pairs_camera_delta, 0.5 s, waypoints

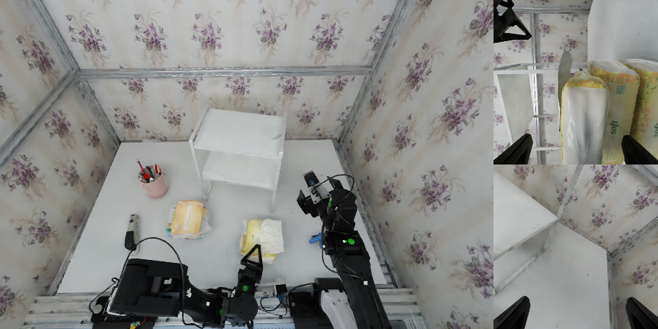R 223 71 763, -6 -52 85, 86 -46 -22, 93. L 33 288 750, 33 -68 65, -3 68 73, 85. Camera 870, 1 -64 -77

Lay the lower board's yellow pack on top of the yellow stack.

R: position x=+0 y=+0 z=+0 grip=+1 | L: position x=-19 y=+7 z=-67 rotation rx=-0.1 ry=+3.0 rz=+4.8 grip=+8
